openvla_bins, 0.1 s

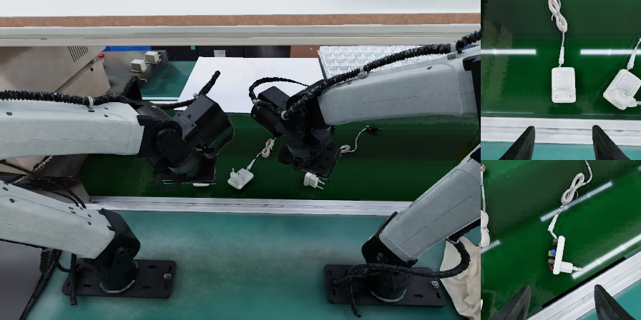R 159 7 662, 32 26 91, 85 34 -40, 63. L -99 26 655, 2 22 98, 100 1 -2, 57. Camera 554, -2 -73 -69

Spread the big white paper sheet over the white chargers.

128 128 128 128 128 128 175 126 125 123 130 128 128 157
